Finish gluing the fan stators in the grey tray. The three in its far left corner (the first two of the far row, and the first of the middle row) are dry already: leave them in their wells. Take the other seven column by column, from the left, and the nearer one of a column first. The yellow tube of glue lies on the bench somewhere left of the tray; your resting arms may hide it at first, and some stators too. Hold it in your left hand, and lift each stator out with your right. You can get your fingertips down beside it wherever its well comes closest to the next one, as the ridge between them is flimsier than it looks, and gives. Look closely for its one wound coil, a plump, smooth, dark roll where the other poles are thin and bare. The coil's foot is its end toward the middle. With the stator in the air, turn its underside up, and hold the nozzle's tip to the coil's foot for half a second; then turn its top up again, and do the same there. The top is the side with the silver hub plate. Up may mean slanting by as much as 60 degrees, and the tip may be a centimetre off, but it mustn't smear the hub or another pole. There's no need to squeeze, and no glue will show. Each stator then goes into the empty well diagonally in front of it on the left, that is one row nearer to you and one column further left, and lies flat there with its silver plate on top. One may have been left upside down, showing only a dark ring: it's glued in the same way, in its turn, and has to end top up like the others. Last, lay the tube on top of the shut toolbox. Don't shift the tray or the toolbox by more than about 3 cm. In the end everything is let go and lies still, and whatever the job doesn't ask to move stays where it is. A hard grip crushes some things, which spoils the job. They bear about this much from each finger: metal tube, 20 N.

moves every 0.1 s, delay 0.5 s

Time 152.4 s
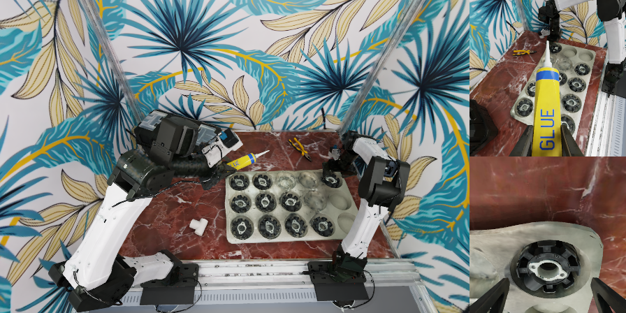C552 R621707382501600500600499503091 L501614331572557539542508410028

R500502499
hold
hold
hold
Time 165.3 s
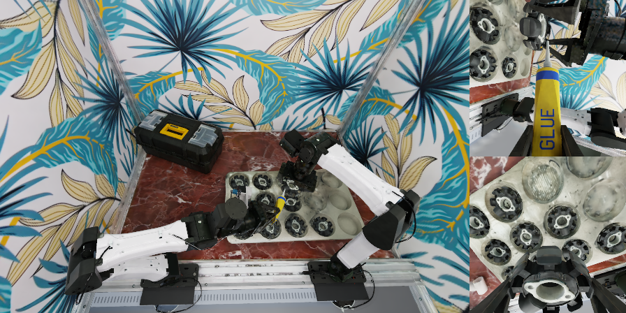C552 R557669348501600509592503460082 L537652315588532535528405516028

L501508502
L501509502500499503500
L502509502
L501508501
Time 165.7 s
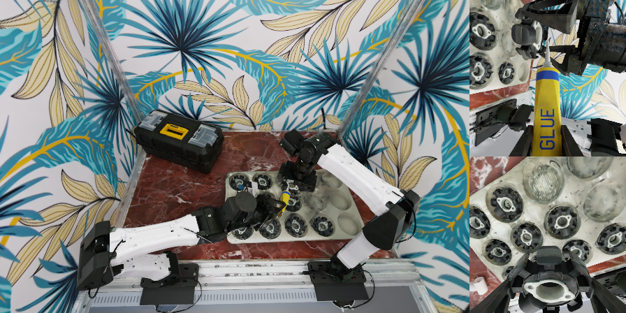C552 R557669348500600509592503460082 L541651319587533536529406517028

L501506501
L500503501
L499502501
hold
hold
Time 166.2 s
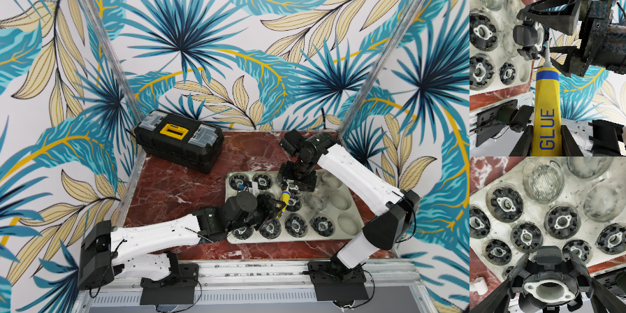C552 R557669348500600509592503460082 L541653319587534536530406517028

hold
L500504501499499501500
L500507502499499502500
L501510502499499503500
L501512503498499503500
L500509502
L500506501
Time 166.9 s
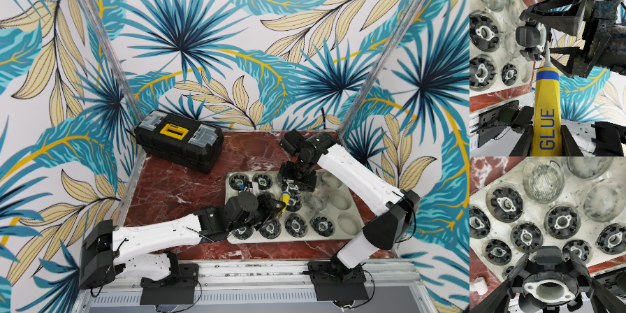C552 R557669348500600509592503460082 L541653319586535537530406517028

L499503501
L499503501
L499503501
L499503501
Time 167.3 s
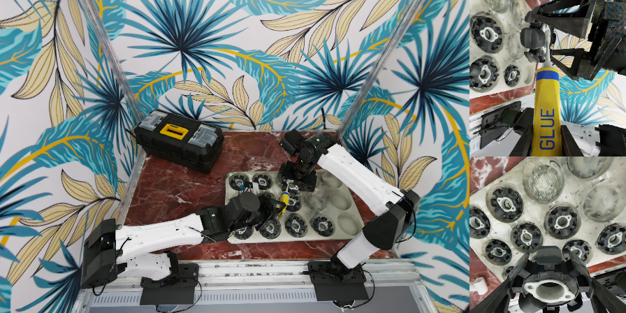C552 R557669348500600509592503460082 L542656320585537537532407518028

L499503501
L499503501
L499502501
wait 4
L498496499501500499500
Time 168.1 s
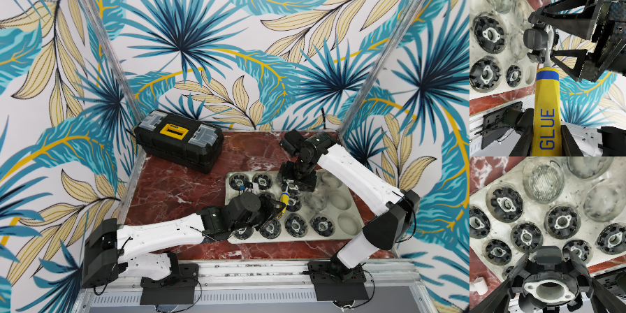C552 R557669348500600509592503460082 L542656320585538537533407519028

L496492498501501498500
L488491489502502496500
L480490481502504494500
R502501500 L469491468502506494500
R504502500500499500490 L465492460502507494500
R518513503499494500490 L466478465503504500500
R531522506498489500490 L466466478504498506500
